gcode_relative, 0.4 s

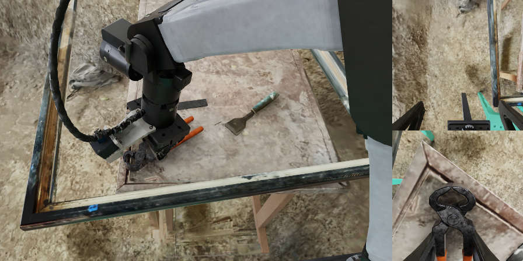R 264 -4 19, -6 14 -99, 86 51 2, 42. L 274 354 294, 44 0 -90, 1 -100 1, 93. Camera -16 -19 468, 56 -13 -82, -13 -99 6

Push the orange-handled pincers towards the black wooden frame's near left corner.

T1 G91 G1 X-0.2 Y0.4 Z0.3 A0.1 B0.2 C-0.2 S26.6
